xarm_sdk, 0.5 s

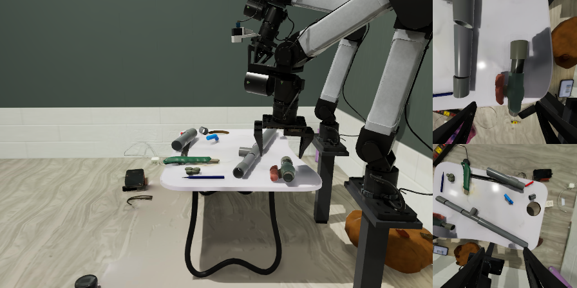R 259 -266 271, 37 8 -93, 26 -96 2, 63. L 195 90 72, 2 -19 -98, -100 5 -3, 95. Camera 294 938 319, 7 -96 -26, -100 -8 0
right.set_servo_cartesian([258.6, -266.4, 270.8, 178.5, -21.9, 15.7])
right.set_gripper_position(564)
left.set_servo_cartesian([194.5, 90.1, 71.5, -178.4, -10.9, -92.9])
left.set_gripper_position(850)

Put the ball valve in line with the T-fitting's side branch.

right.set_servo_cartesian([263.9, -270.8, 277.5, 176.4, -23.6, 15.9])
left.set_servo_cartesian([187.8, 91.1, 68.1, -180.6, -11.3, -92.5])
